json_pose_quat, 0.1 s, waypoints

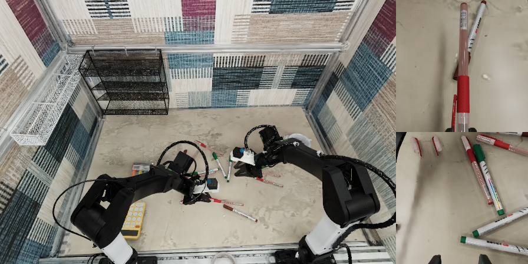R 311 -106 102, 3 73 -68, 100 -7 -4, 31. L 215 21 67, -15 -71 -69, -98 18 2, 12. Camera -113 56 880, 63 -1 -78, -3 -100 -1
{"right": {"position": [0.311, -0.106, 0.102], "rotation": [0.285, -0.676, -0.619, -0.281], "gripper": 0.031}, "left": {"position": [0.215, 0.021, 0.067], "rotation": [0.308, 0.593, -0.703, 0.243], "gripper": 0.012}}

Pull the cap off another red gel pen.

{"right": {"position": [0.302, -0.094, 0.108], "rotation": [0.286, -0.658, -0.635, -0.286]}, "left": {"position": [0.264, 0.021, 0.080], "rotation": [0.298, 0.623, -0.670, 0.271], "gripper": 0.000}}
